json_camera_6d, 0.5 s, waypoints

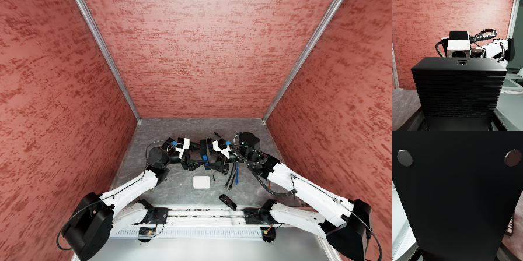R 49 126 540, -97 14 18, 2 -75 66, 67. L 32 103 514, 98 -13 -14, -1 73 -68, 67. Camera 800, 1 -64 -77
{"right": {"position": [0.049, 0.126, 0.540], "rotation": [-0.224, -0.648, -0.728, 0.016, -0.749, 0.662], "gripper": 0.067}, "left": {"position": [0.032, 0.103, 0.514], "rotation": [-0.192, -0.669, -0.718, -0.006, 0.732, -0.681], "gripper": 0.067}}

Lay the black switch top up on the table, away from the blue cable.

{"right": {"position": [0.045, 0.124, 0.538], "rotation": [-0.013, -0.650, -0.760, 0.010, -0.760, 0.650], "gripper": 0.052}, "left": {"position": [0.038, 0.093, 0.507], "rotation": [0.001, -0.660, -0.751, 0.017, 0.751, -0.660], "gripper": 0.052}}
